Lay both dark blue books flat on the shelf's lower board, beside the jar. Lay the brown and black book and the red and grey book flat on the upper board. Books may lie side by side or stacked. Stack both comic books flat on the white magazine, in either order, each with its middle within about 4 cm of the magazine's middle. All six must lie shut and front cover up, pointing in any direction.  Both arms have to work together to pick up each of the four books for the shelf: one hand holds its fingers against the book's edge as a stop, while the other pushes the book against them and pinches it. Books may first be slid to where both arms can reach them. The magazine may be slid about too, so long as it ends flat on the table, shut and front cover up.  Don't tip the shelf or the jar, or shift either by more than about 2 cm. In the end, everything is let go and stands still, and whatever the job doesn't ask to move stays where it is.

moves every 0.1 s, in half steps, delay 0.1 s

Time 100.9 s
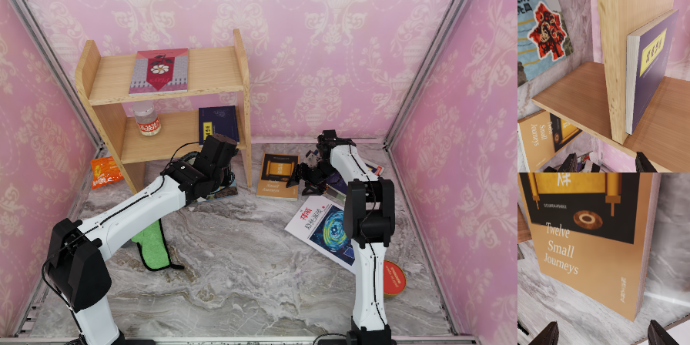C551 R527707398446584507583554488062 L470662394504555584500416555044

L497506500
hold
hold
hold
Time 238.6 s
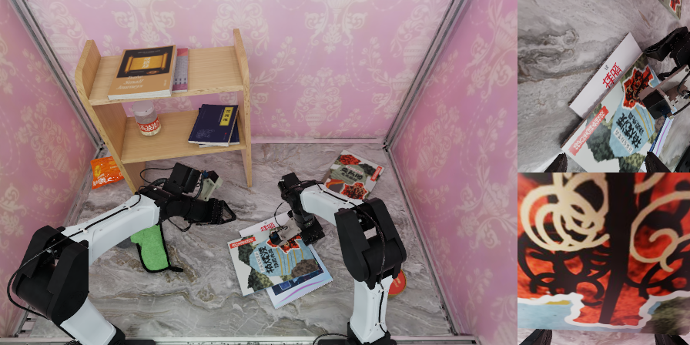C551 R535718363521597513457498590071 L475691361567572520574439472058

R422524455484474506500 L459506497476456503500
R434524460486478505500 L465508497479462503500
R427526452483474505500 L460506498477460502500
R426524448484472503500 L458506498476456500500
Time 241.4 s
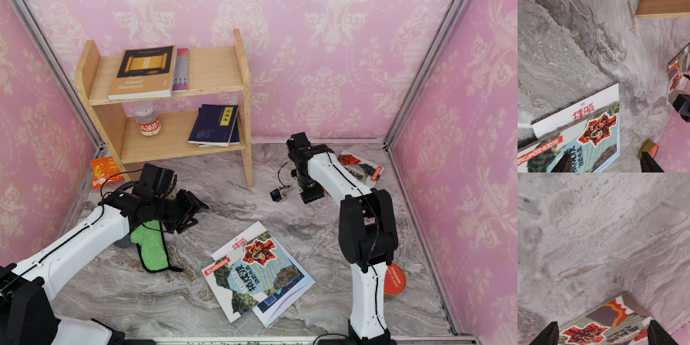C551 R538700392515595528466478591061 L458682359554575537562434544051

R550500552507516507494
R558498564509520510500 L501504499
R550502546507516507500
R554502542507518507493
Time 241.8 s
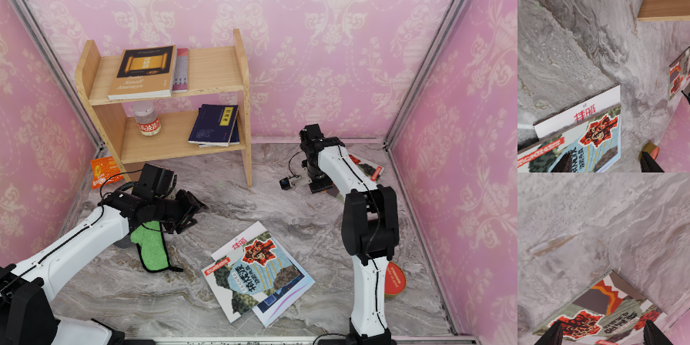C551 R546699399515594531474474593056 L458682359553576537562435544051

R556504547508518509493
R565502560511520512500
R554504545508516509500
R559506544508518509493
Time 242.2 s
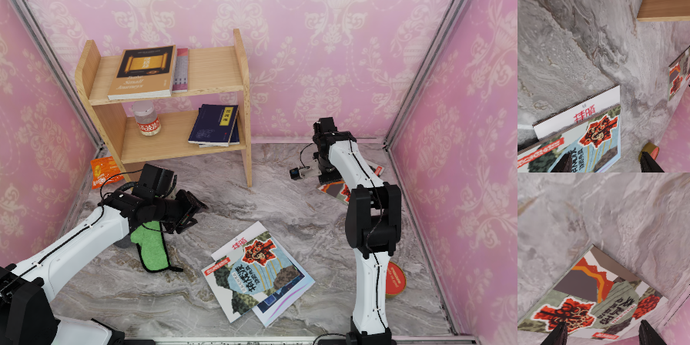C551 R555698406515593533483469594049 L458682359553576538561435544051

R557506545511518509493
R567506556512520511500
R553508544510516508500
R561506547512516508491
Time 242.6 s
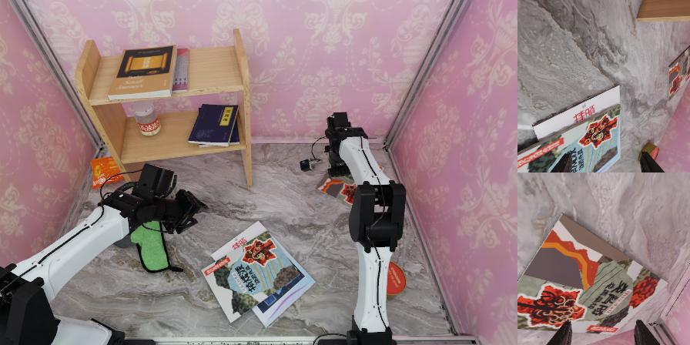C551 R565697414515592537492464593042 L458682359553576538561435544051

R561506547514516509491
R569504559518518511500
R557506548514514509500
R558506553518514508491
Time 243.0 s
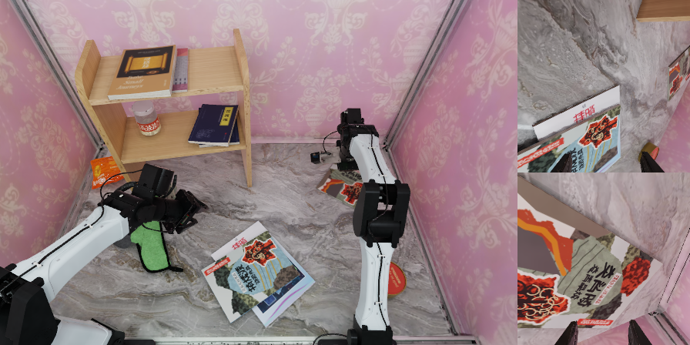C551 R573697419515590540499460592034 L458682359553576538561435544051

R556502560521512508491
R561500574528514510495
R552500561524512508500
R558500561525512507490
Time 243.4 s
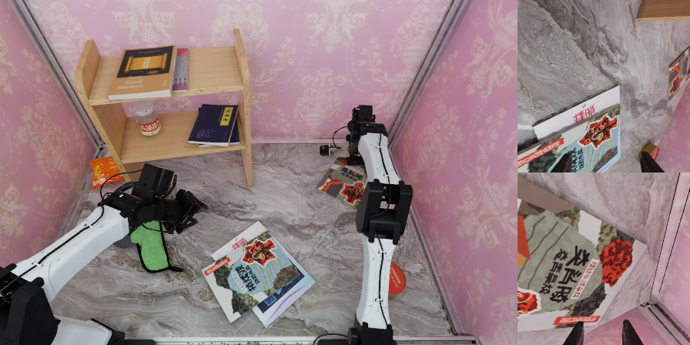C551 R582697427516587547506452587025 L458682359553576538561435544051

R559498565528510507491
R567494580535510506495
R556498562529510506500
R562500560529510506492
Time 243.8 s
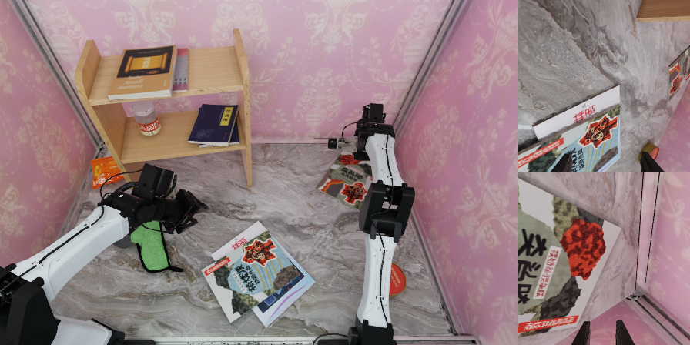C551 R590697435517582555510443581016 L458682359553576538561435544051

R563498564532510506492
R573494577539510505500
R562498560531508504500
R553520547524506505494
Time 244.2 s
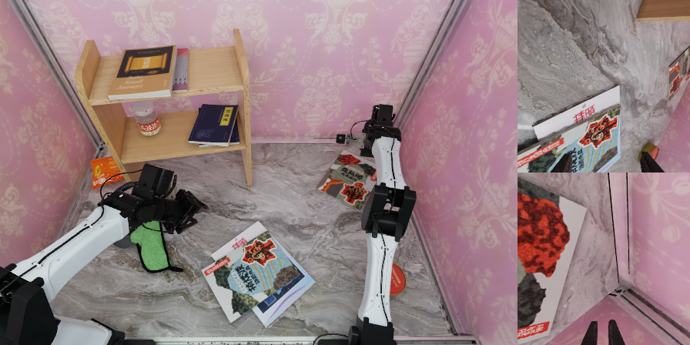C551 R597697442518576563513435575006 L458682359553576538561435544051

R542534538518506505494
R535540536515504505500
R534542534515504505500
R530526527514504504500
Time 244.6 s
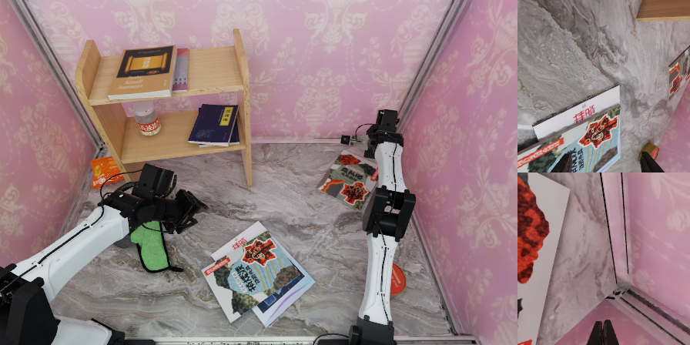C551 R602704446518573566516432571000 L458682359553576538561435544051

R525518518510504505500
R518514514508504503500
R515518511507504505500
R513528502501504504500
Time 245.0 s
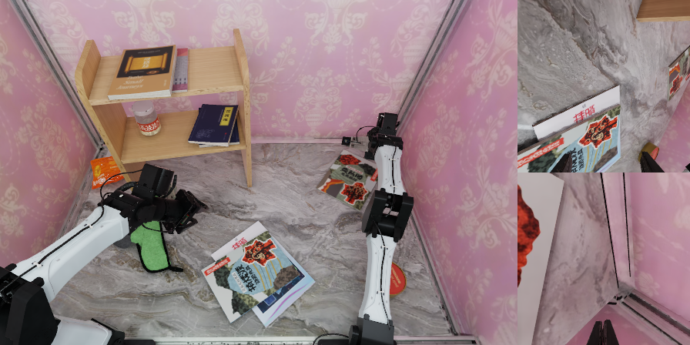C551 R603708447518573566516431571000 L458682359553576538561435544051

R513520502503504506500
R512514505504502504500
R512520505
R514520504
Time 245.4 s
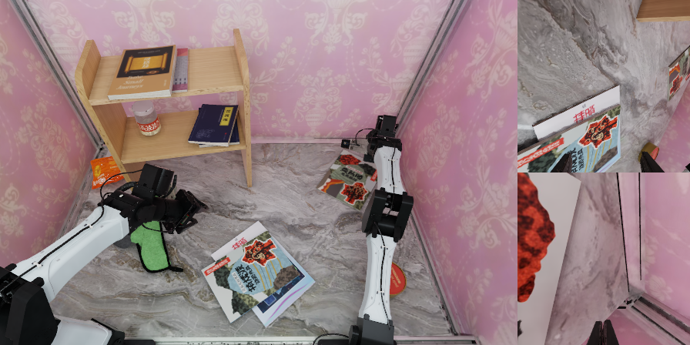C551 R603709447517574565517433572000 L458682359553576538561435544051

R514518504
R515502508506504503500
R516486512510504502500
R516484512510504502500
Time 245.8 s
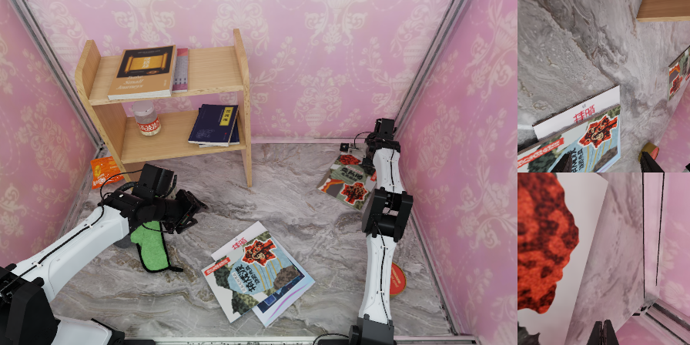C551 R603712446516576563517434574000 L458682359553576538561435544051

R515502505506504503500
R514504504
R510504505
R504502504
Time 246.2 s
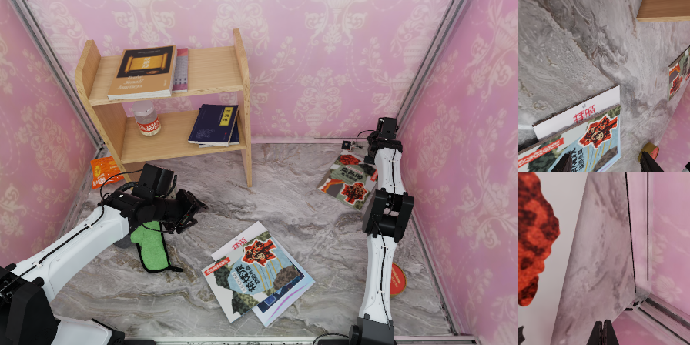C551 R604711446517574565519433572000 L458682359553576538561435544051

R500502506
R497502506
R497504503
hold
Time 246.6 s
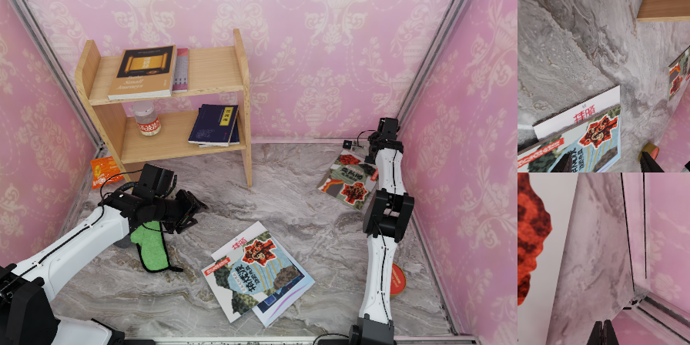C551 R605712447517573566520432571000 L458682359553576538561435544051

hold
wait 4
R506484500506500497500
R511472503513502496500
R507476502510502496500
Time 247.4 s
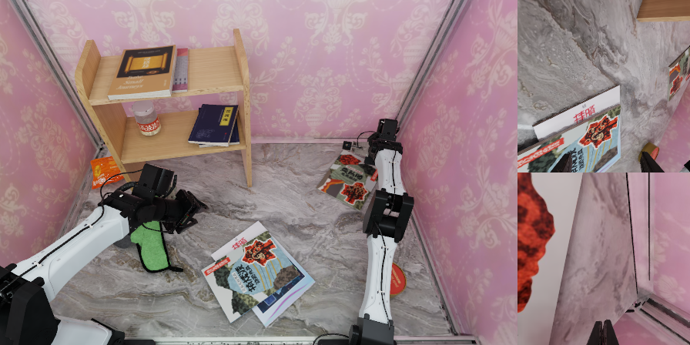C551 R605715446517575565520433572000 L458682359553576538561435544051

R507452510517500495500
R500500500500500500500
R500500500500500500500
R496498501
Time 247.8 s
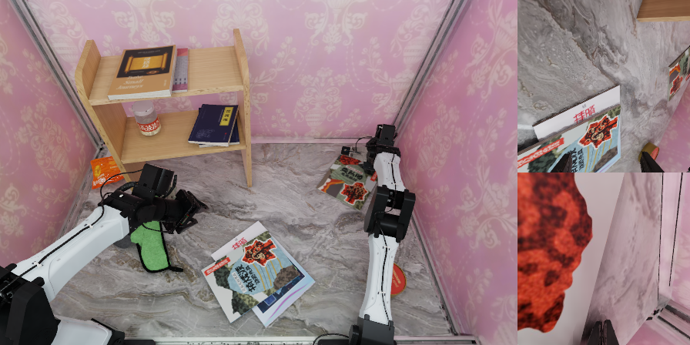C551 R605718445517575564520434572000 L458682359553576538561435544051

R499504499
R506498500503500497500
R511486503510500496500
R506500497506498497500
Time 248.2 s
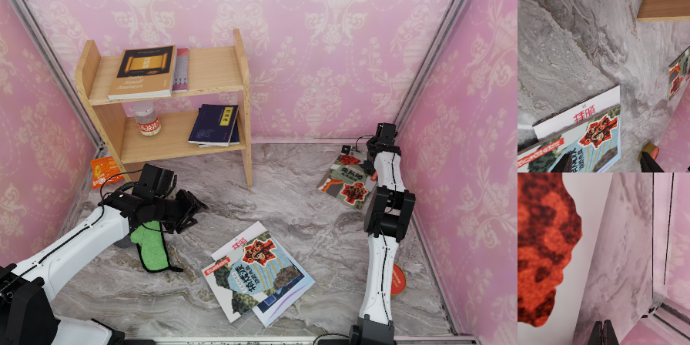C551 R605718446517574565520433571000 L458682359553576538561435544051

R498504491501498499500
R494516487496498501500
R490528482491496502500
R480548466481496506500
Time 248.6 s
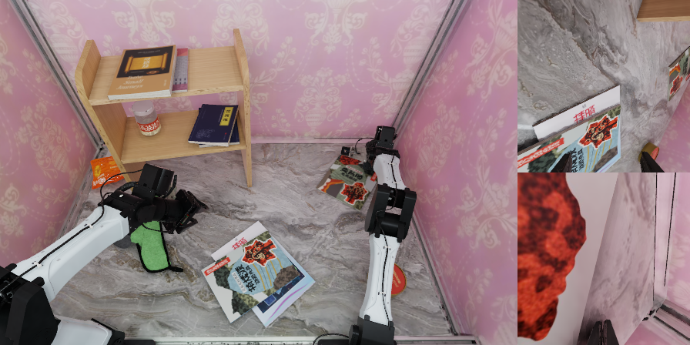C551 R605718446517572567519431569000 L458682359553576538561435544051

R470568449471494510500
R461590430460494512500
R456610413450494516500
R459610413450494516500
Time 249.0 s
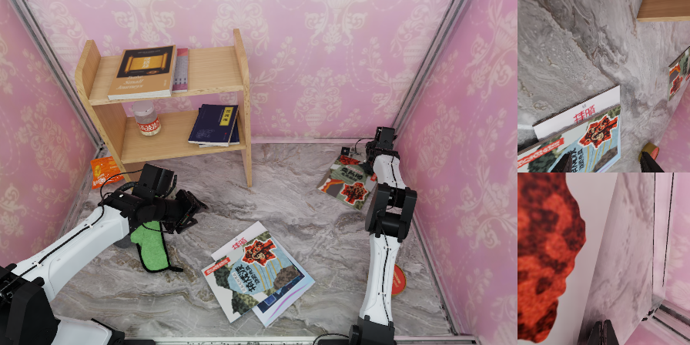C551 R605718446517572568519430569000 L458682359553576538561435544051

R453624403442494517500
R454624404442494517500
R455624406442494517500
R455624406442494517500
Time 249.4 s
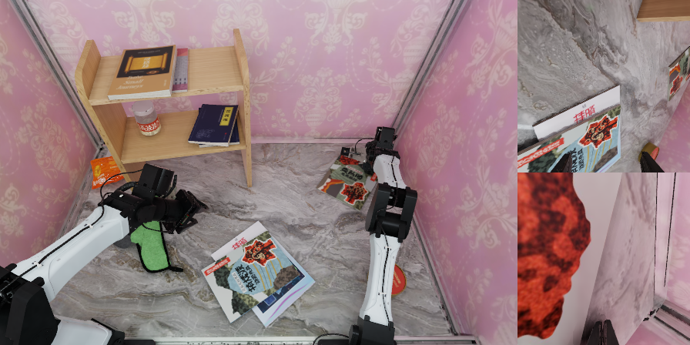C551 R604718446516572567519431570000 L458682359553576538561435544051

R455624409445494517500
R456624410447494516500
R458624411447494516500
R458624411447494516500
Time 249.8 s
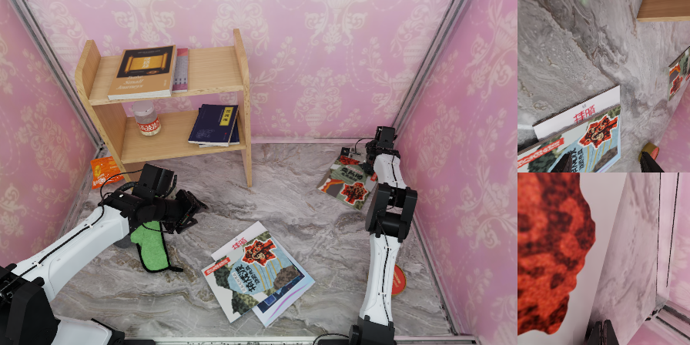C551 R604718445516573566519432571000 L458682359553576538561435544051

R458624411447494516500
R458624411447494516500
R458624411447494516500
R458624411447494516500
R458622411447494516500
R458624411447494516500
R500500500500500500500
hold
R499504499
R499506496
R493530480490500501500
R488554463482500500500
R472572442471496504500
R459590421460494509500
R460588423458494511500
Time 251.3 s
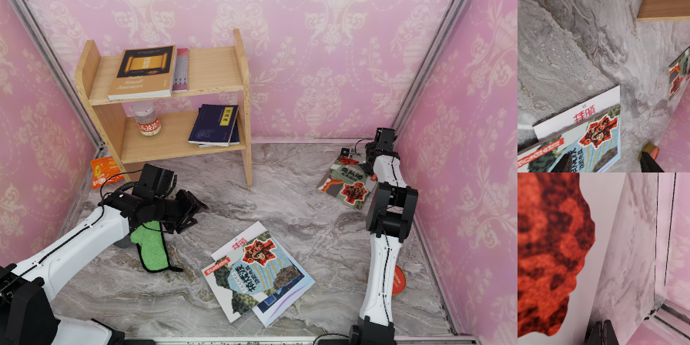C551 R604718445516572568519430569000 L458682359553576538561435544051

R446594401450492513500
R432600380441492515500
R434598385441492515500
R443598401447492516500
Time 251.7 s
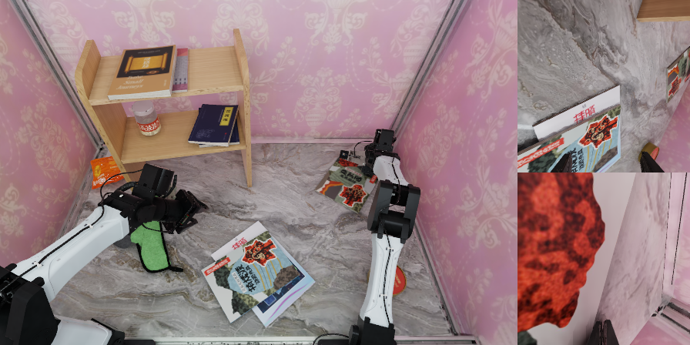C551 R602718441515574565519433572000 L458682359553576538561435544051

R449600408448492514500
R436596385441492515500
R436596385441492515500
R439596388444492516500
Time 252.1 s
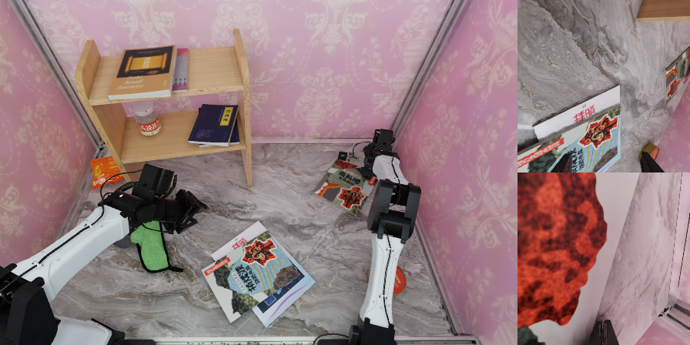C551 R599718437513578561519437575000 L458682359553576538561435544051

R448596404448492514500
R441592384443492514500
R443592387444492516500
R443592389444492516500
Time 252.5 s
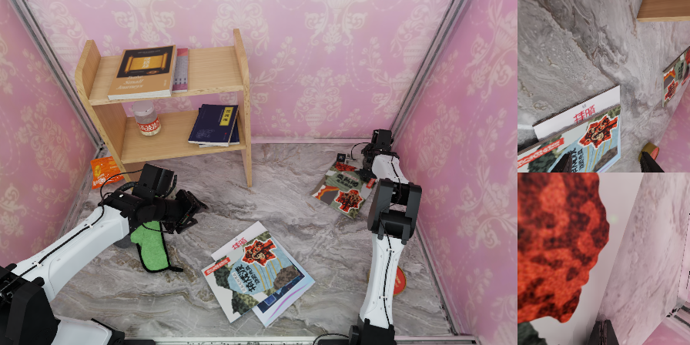C551 R597718435512580559519439577000 L458682359553576538561435544051

R445590391444492516500
R450590397447492513500
R449590398448492514500
R438582378443490514500
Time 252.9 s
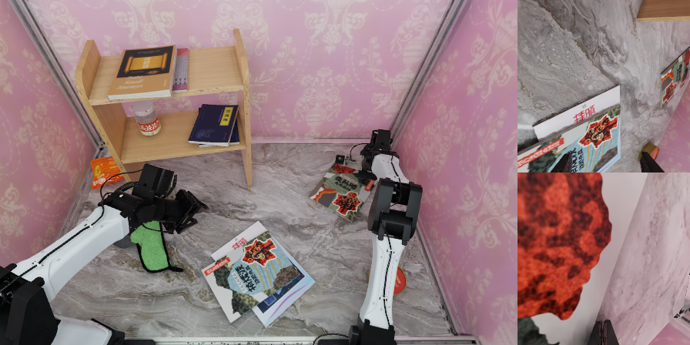C551 R596718432511582557519442579000 L458682359553576538561435544051

R438582381443492514500
R443582387445492514500
R439574382444492513500
R445574388447492513500
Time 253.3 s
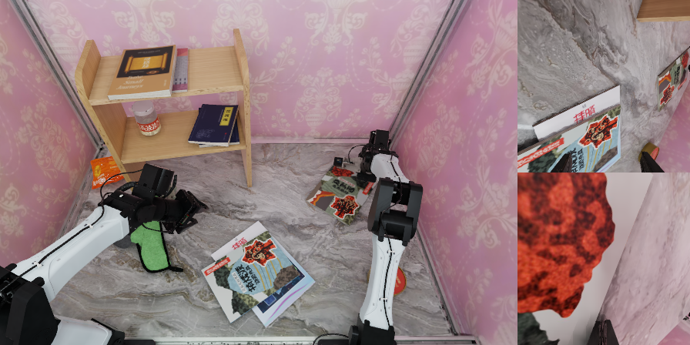C551 R593719428510584553519446582000 L458682359553576538561435544051

R445574385447492513500
R444566384446492511500
R441562378446492511500
R441558375444492510500
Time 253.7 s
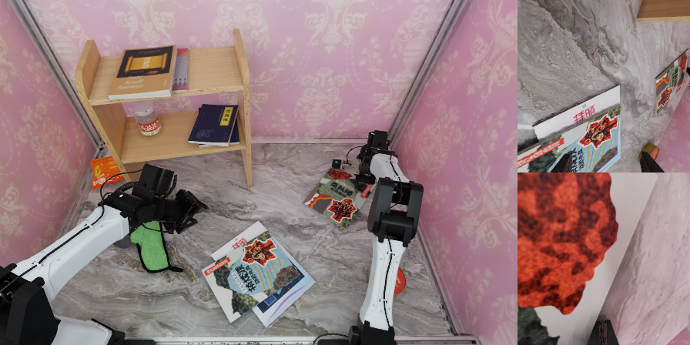C551 R590719424508587548519451585000 L458682359553576538561435544051

R449558387449492509500
R463544417463494507500
R476528444476496503500
R479530447476496503500
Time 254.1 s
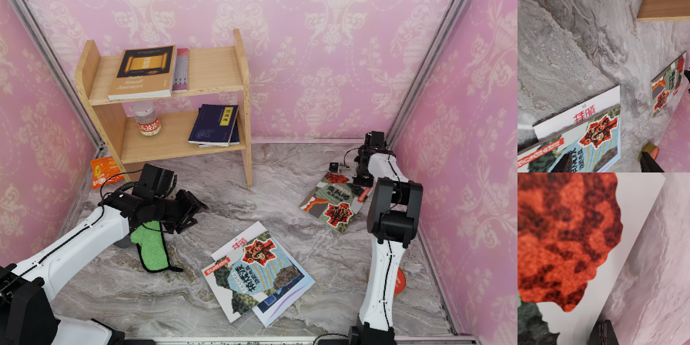C551 R588719420507590544518456588000 L458682359553576538561435544051

R479530447476496503500
R479530447476496503500
R479530447476496503500
R479530447476496503500
R479530447476496503500
R480530451476496503500
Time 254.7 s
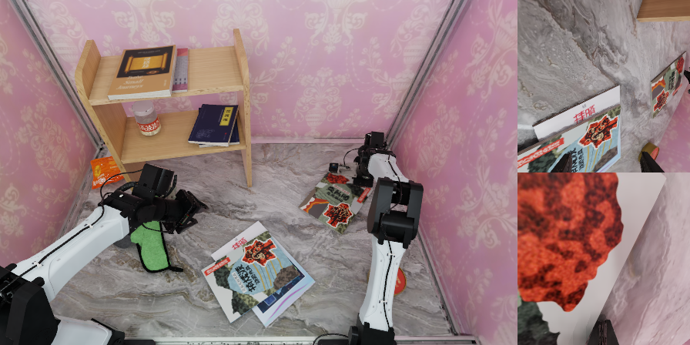C551 R587719419507590544518456588000 L458682359553576538561435544051

R484530455479498503500
R485528460479498503500
R488528463480498505500
R492528467483498505500
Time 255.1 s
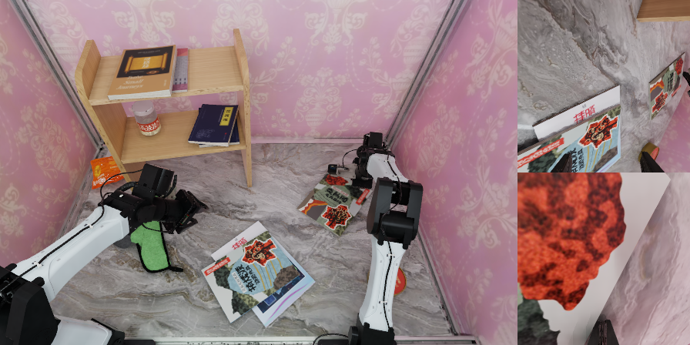C551 R586719417507591541517458589000 L458682359553576538561435544051

R492528470484498503500
R492528470484500503500
R492528470483500505500
R493528471484500503500
R493528471484500503500
R494526473486500505500
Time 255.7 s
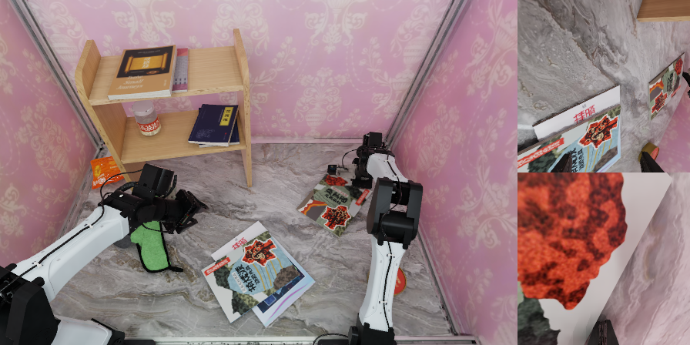C551 R586719417507591541517459590000 L458682359553576538561435544051

R494526473486500505500
R494526473486500505500
R494526473486500505500
R494526473486500505500
R494526473486500505500
R494526473486500505500
R494526473486500505500
R494526473486500505500
R494526473486500505500
R485538451476498506500
R475548428467496508500 L501500499
R464542403463496509500 L501500499
R453536386461494511500
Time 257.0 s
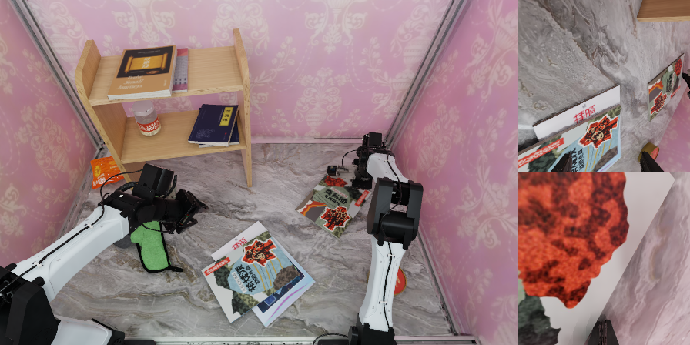C551 R585719415506592538517461591000 L458683359553576538561435544051

R449534384467494508500
R500500500500500500500
R500500500500500500500
R516504539
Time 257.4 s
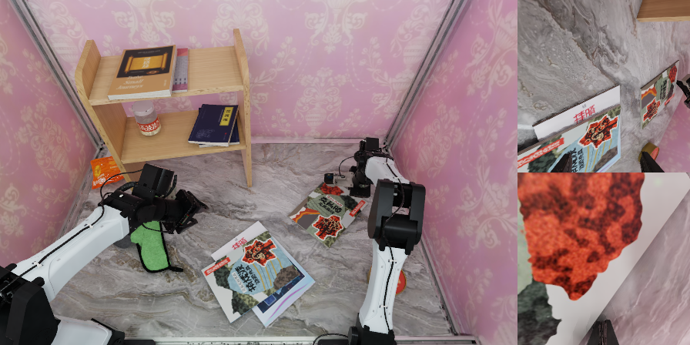C551 R581719405505596529515471594000 L458683359553576538561435544051

R518504541510502499500
R517528531508504503500 L499498499500502497500
R515550519505504506500 L497496500502504496500
R501528504511502506500 L499498499
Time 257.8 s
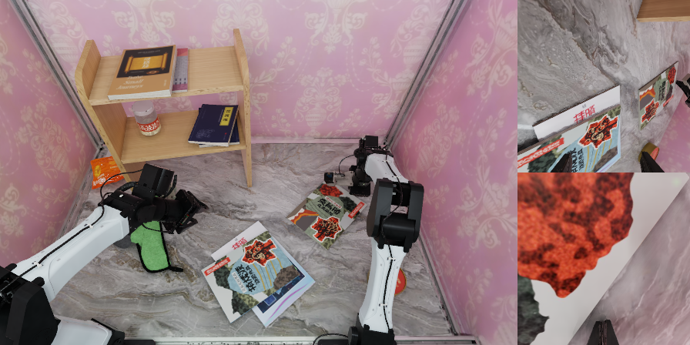C551 R581719405504596527515472595000 L458683359553576538561435544051

R485506489517498504500
R484498488515498502500 L500496500
R475506460507496505500 L500494500
R471510453506494503500 L501492501
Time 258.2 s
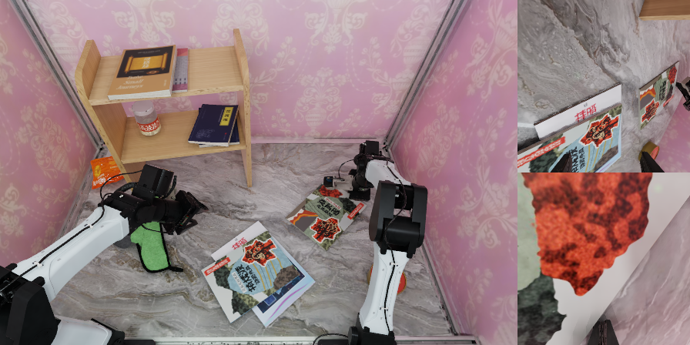C551 R580719402504595532515468594000 L457683359554576537561435545051

R474510459503496503500 L501494501
R500500500500500500500 L500500500500500500500
R500500500500500500500 L500500500
R508498517
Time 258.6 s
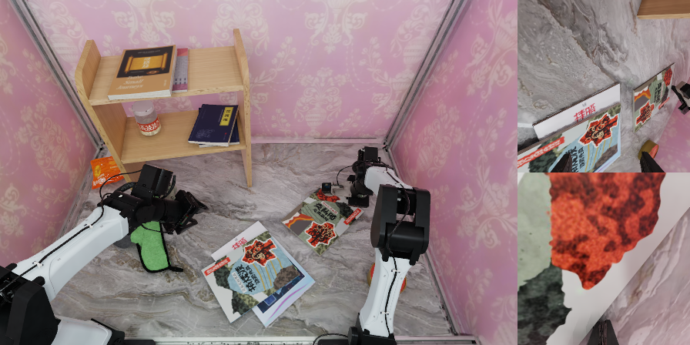C551 R577719396503595532513468594000 L458683359555575537561434544051

R507498520
R510520520493502501500 L501490501501498501500
R512540516486506502500 L503480506504496502500
R500518503497502500500 L504480504
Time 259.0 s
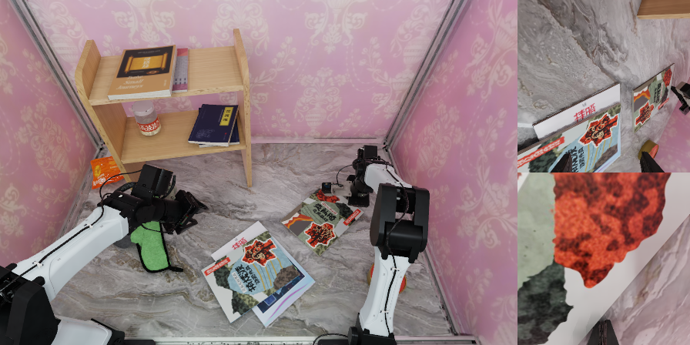C551 R577719395502596526513474595000 L458683359555575537561434544051

R486496488514498498500 L503480506503498500500
R480500472517498498500 L501480507
R478500463511496498500 L503480506
R500500500500500500500 L500500500500500500500
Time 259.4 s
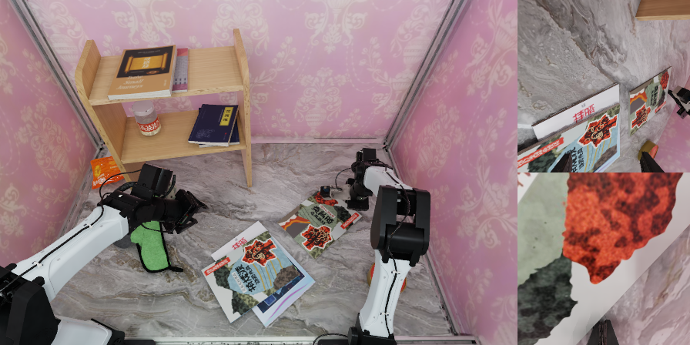C551 R576719391502597525512474596000 L458682360555575537561434543051

R500500500500500500500 L500500500
R505502514
R506502519
R507502520
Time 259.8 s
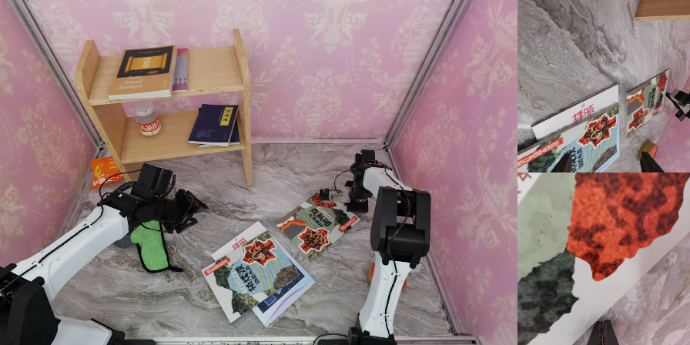C551 R575719388502597523512477597000 L458682360555575537561434543051

R507502520
R507502520506502500500
R507502520507502499500
R507502520507502499500
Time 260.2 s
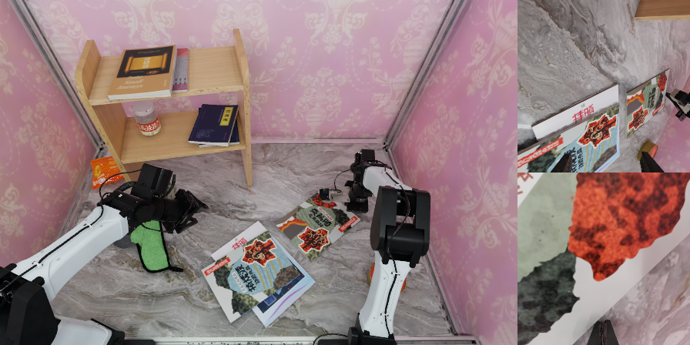C551 R575719388502598521512478597000 L458682360555575537561434543051

R507502520508502500500
R507502520508502500500
R509492519507500499500 L523496520501496501506
R512482519507500499500 L545492538503492500506
R512480519507500499500 L547490543503490500500
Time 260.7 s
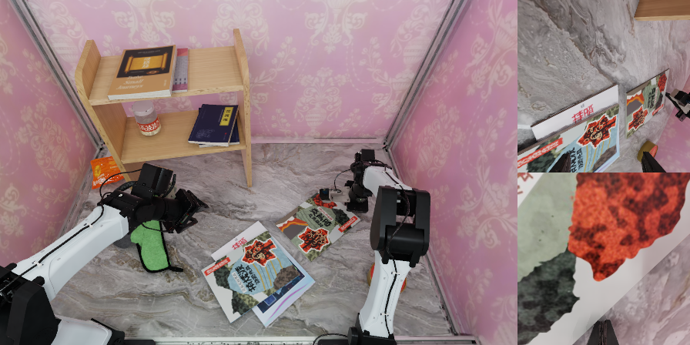C551 R575719388502598521512479597000 L460682361554575538561434543056

R514462522510502499500 L557488545504488499500
R516448523511504501500 L563482543506486497500
R517432531516506499500 L578478545507488496500
R519432539520506498500 L559482538506488495500
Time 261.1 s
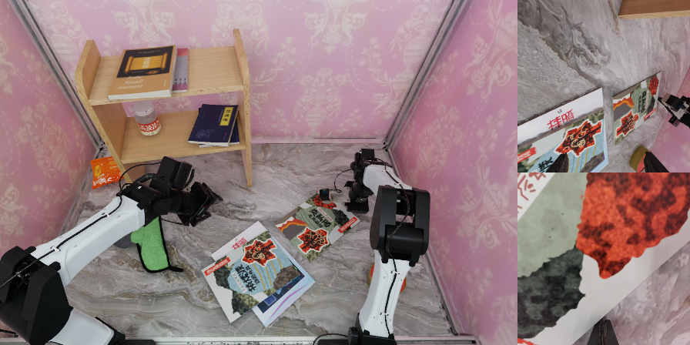C551 R574718386501599516512484598000 L471680365554574539561433543056

R520440546523516498514 L561486534504488496500
R519450551524526500507 L565490530503488494500
R520456555526534498500 L582488531503488494500
R521458556527530497500 L565492522503490494500
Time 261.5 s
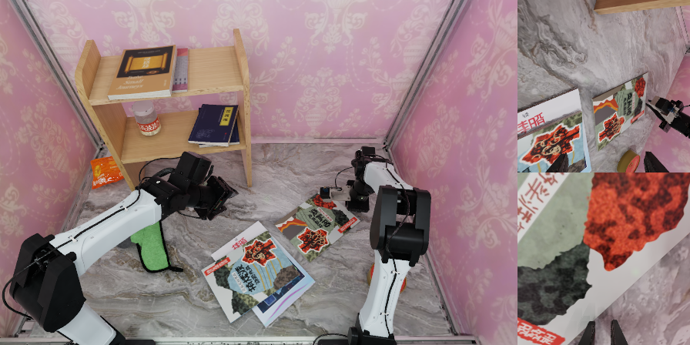C551 R574716385500599514516486598007 L480678368555573541559431543056

R520460558526532496505 L563496519503488494500
R520460558526536496505 L567498518503488494500
R521460559526542496500 L584498518503488494500
R520460558526534496500 L567500515502490496500
